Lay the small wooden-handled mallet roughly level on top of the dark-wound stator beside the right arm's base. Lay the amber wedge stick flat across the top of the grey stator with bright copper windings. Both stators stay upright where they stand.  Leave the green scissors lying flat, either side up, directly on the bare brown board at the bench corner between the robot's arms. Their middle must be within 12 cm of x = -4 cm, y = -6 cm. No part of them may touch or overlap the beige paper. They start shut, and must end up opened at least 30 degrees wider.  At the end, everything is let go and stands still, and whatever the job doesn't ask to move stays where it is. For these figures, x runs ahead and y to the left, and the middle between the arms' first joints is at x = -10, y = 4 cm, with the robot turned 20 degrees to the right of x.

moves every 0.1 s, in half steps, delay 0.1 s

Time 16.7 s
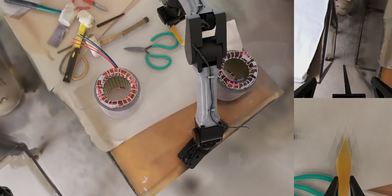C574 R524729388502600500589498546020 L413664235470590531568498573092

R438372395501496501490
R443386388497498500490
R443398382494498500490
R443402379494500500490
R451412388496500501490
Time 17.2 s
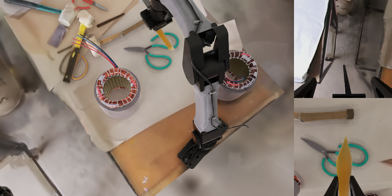C574 R508707370500600504584498554020 L413664235470590531568498573092

R461422396
R466430405497504500490
R483450430496506498490
R480452429496504498490
R477450426
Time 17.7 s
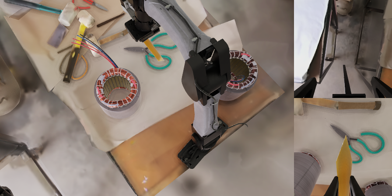C574 R499699356500600503582499557020 L413664235470590531568498573092

R468440416499502501490
R476442431
R477442432504504504490
R473444430505506506490
R463444420507506507490
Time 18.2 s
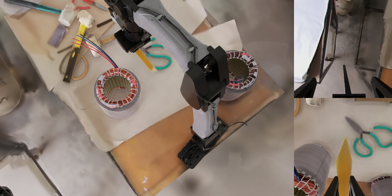C574 R492695346500600502580499560020 L413664235470590531568498573092

R474452432504504507490
R478460434501506504490
R477470432500508503490
R469472426500506503490
R474472432
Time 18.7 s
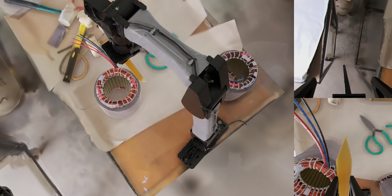C574 R482691333497600504578500563020 L413664235470590531568498573092

R483478445499508501490
R491482457499510499490
R492484461499510499490
R491486463499508499490
R493488468499508499490
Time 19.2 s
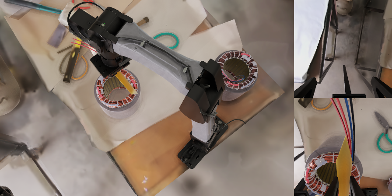C574 R477691326497600504578500563020 L413664235470590531568498573092

R496490474499508496490
R496492477499508496490
R494494478499508496490
R493496480499506496490
R495496483499506496490
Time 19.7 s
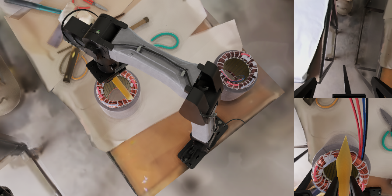C574 R475691322497600504578500562020 L413664235470590531568498573092

R496496487499506496490
R500494492499506496490
R502494493499506496490
R502492493499506496490
R502492493500506497490
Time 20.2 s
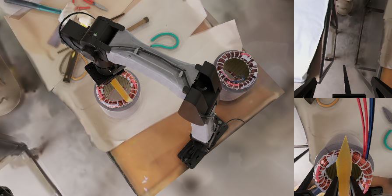C574 R474691321498600503579500562020 L413664235470590531568498573092

R503492495
R504494496
R501494499
R500496500
hold
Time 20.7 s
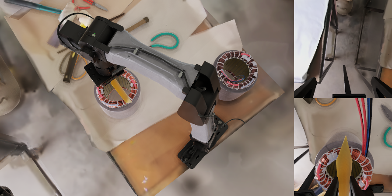C574 R474690321499600503580499560020 L413664235470590531568498573092

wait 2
R500514500499498499490
R500526500497498497490
R500532500
R500538500497498497490
R494530503499498499522
R491520505501498501522
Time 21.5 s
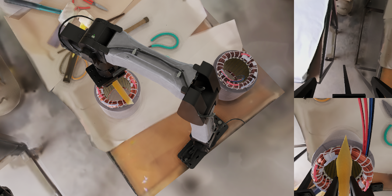C574 R476693320502600502580497560022 L413664235470590531568498573092

R491514505500498503519
R491512505
R491514505
R491512505
R493512504
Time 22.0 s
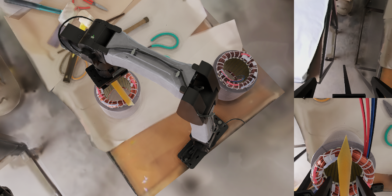C574 R475694320502600502580497560040 L413664235470590531568498573092

R494472503505500512500
R496432501510500520500
R499432501510500520500
R499436501510500518500
R504446499508500515500
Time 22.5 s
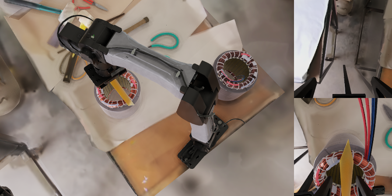C574 R474692321498600504580499560040 L413664235470590531568498573092

R504454499506500513500
R506456497505500512500
R506456497507500510500
R504460496507500510500
R506472497503500506500
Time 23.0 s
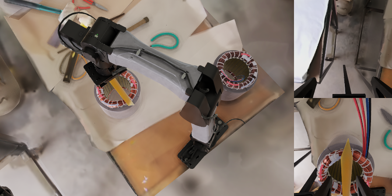C574 R473687321493599507580502560040 L413664235470590531568498573092

R507490496
R503504497
R503508497
R501508499
R500508500
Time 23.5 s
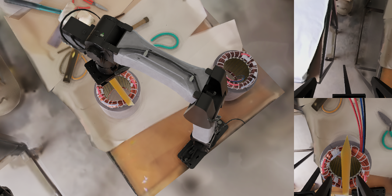C574 R474685321492599507580502560040 L413664235470590531568498573092

R499508501
R499508501
R499508501
R499508501
R499508501
R497508500
R497508500
R497508500
R499506501
R500504500
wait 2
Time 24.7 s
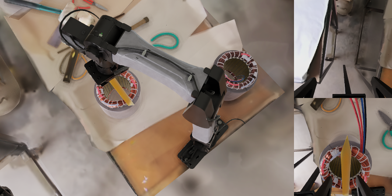C574 R474686321493599507580502559040 L413664235470590531568498573092

hold
R508502527500514500500
R515502556499530501500
R518504578498544504500
R515500583500552506500
R508496576500552508500
R502494571501554510500
R502498568500556508500
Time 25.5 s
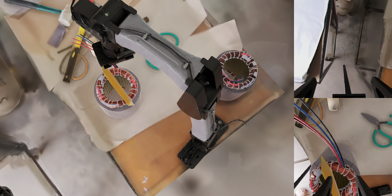C574 R479688336495600507594502534040 L413664235470590531568498573092

R499502568500556508500
R496508565500556508500
R495512561498556507500
R491516559497558508500
R488518559497558508500
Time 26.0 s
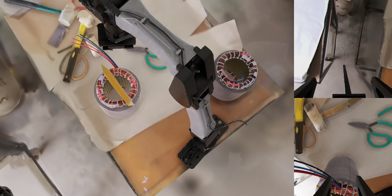C574 R480692348496600506600503502040 L413664235470590531568498573092

R488524556497560508500
R486526553497560505500
R482528551497560505500
R479530551497560505500
R485536546497560505500
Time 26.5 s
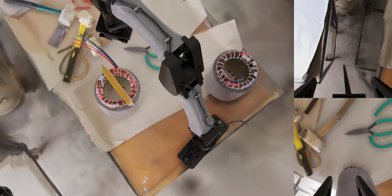C574 R478699357498600504596503472040 L413664235470590531568498573092

R486538545496560504500
R485540543497560505500
R478542547498562507500
R479546543500562508500
R475548547502562509500
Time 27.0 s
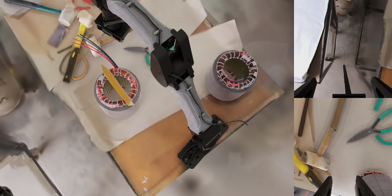C574 R476710364499600500580501439040 L413664235470590531568498573092

R473548545504560510500
R473546545504554510500
R475538541505546509500
R478530538505540509500
R480522534505534509500
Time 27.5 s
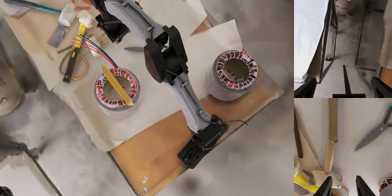C574 R473720369498600500560501420041 L413664235470590531568498573092

R481516530505528509500
R484514527505524506500
R486514526505520506500
R487514525504518504500
R489514523504518504500
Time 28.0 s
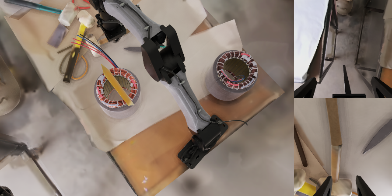C574 R471724372496600501550503414041 L413664235470590531568498573092

R489514523504518504500
R492510521504516504500
R492504518504512504500
R493500517504510504500
R495498515504508504500
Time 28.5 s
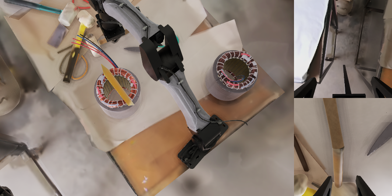C574 R470726373496600502546503411041 L413664235470590531568498573092

R495498515504506504500
R495498515503506503500
R495498512503504503500
R498500507
hold
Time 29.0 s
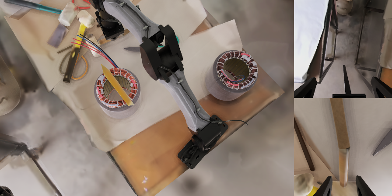C574 R470725375494600504543506410041 L413664235470590531568498573092

R502502496
R500502497
R502502496
R502502496
R503502497
R502502496
R500502497
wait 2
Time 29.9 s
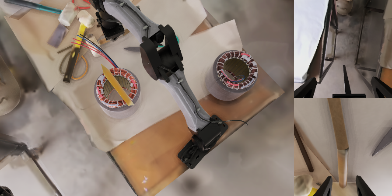C574 R470726375495600503543505410041 L413664235470590531568498573092

hold
R499500501
R498500504
R497502505
R497504508501502501500
R497514508500504500500
R495522510
R495528510499506499500
R495528510
R497524508
R495516510
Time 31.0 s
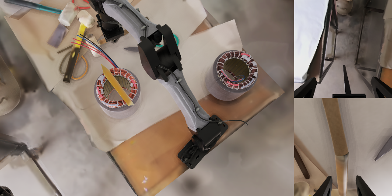C574 R470730375496600501542503409041 L413664235470590531568498573092

R497516508
R500520506
R501514504500502500493
R500506506501502501493
R501504504
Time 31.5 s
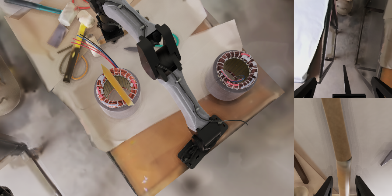C574 R469732376495600502541504409035 L413664235470590531568498573092

R503504503
hold
hold
R501500501500502500492
R501500501500500500492
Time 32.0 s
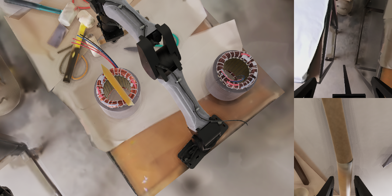C574 R469733376495600502541504409031 L413664235470590531568498573092

hold
hold
hold
hold
R500500500500500500474
R500500500500500500474
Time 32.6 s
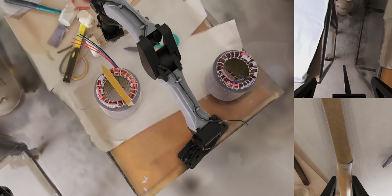C574 R469733376495600502541504409019 L413664235470590531568498573092

R500500500500500500483
R500500500500500500483
R500500500500500500483
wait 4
R515476492
R529452485
R557424471
R579394462
R593370460
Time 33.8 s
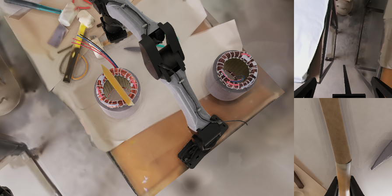C574 R474732373497600499539500408018 L413664235470590531568498573092

R593350463511496506490
R561376472511494506490
R566390465508492503490
R579406456506490500490
R592414444501490499490
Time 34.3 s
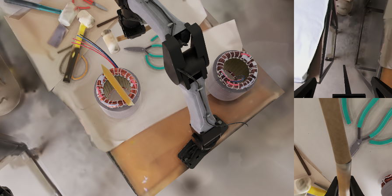C574 R491715367496600501537502407018 L413664235470590531568498573092

R592404450503492500490
R585404457507492502490
R556426463506492500490
R558438457503490500490
R562440455501490499490
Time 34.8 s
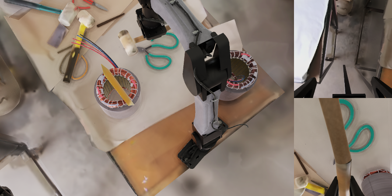C574 R505704362495600502537504407018 L413664235470590531568498573092

R578436449501492499490
R560438459503492500490
R561436457506492500490
R565442453503490500490
R577442445501490499490
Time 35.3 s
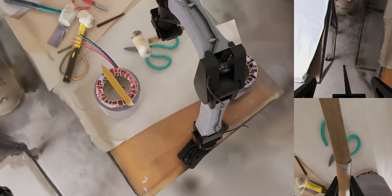C574 R517698357496600502537503407018 L413664235470590531568498573092

R561448454503492500490
R561448454503490500490
R565452450503490500490
R575452443501488499490
R559456452501490499490
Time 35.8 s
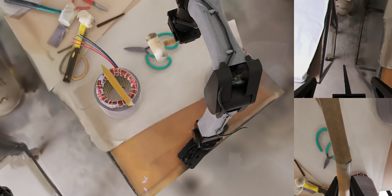C574 R531693353496600503535504406018 L413664235470590531568498573092

R555458451504488499490
R561462451506488500490
R577462445508488500490
R558462454508490500490
R552466453510488499490
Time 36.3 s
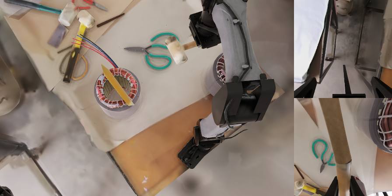C574 R546689347496600505533506406018 L413664235470590531568498573092

R554472455507486499490
R572474449509488498490
R553474461509488498490
R548478460506484497490
R550484460503484497490
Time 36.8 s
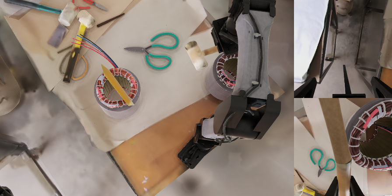C574 R557687342497600508534509407018 L413664235470590531568498573092

R563488457503486497490
R549486459503488497490
R533486465503484497490
R524490470500484500490
R522494470499486501490
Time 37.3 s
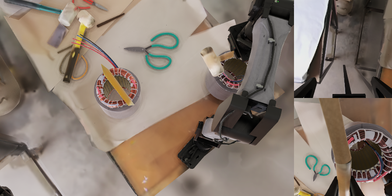C574 R569688338498600507534508406018 L413664235470590531568498573092

R520496471499488501490
R513498475497488500490
R508498479496488501490
R508498482497490503490
R508498482497492503490
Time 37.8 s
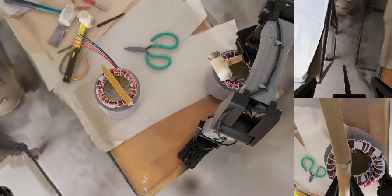C574 R574689336498600506536507407018 L413664235470590531568498573092

R507500483496492504490
R504502486494492503490
R498500486496492504490
R495498488497492503490
R492496488499492501490
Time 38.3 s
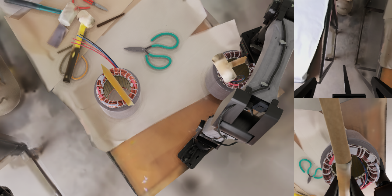C574 R577690335497600505537505407018 L413664235470590531568498573092

R492494488499492501490
R491494490499494501490
R491494490499494501490
R491494490
R492494491
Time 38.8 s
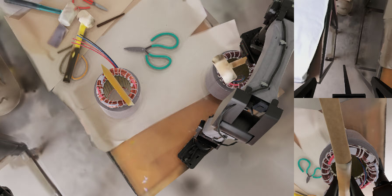C574 R577690334497600504538505408018 L413664235470590531568498573092

R495494494
R496494496
R497494497
R499494499
R500494500
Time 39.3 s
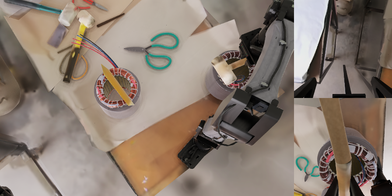C574 R576690333496600503539504408018 L413664235470590531568498573092

hold
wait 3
R501510501499500501490
R500520500497500503490
R500526500494500503490
R500528503
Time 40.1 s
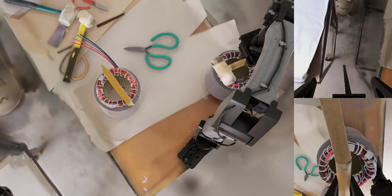C574 R575691332495600501539503408018 L413664235470590531568498573092

R505518509499500501524
R508514512500500500524
R509510513501500499519
R508510515
R509510513
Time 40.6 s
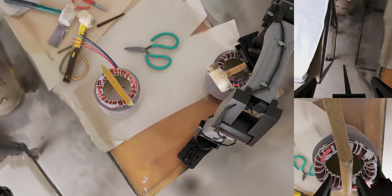C574 R575692331494600500539502408040 L413664235470590531568498573092

R509510513
R509474513515500492500
R508438512526500487500
R507438510526500487500
R505446509522500488500
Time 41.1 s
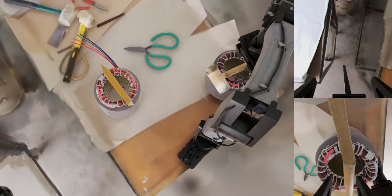C574 R576689333496600505540506408040 L413664235470590531568498573092

R503472503510500493500
R503488503
R503490503
R503490503
R503490503
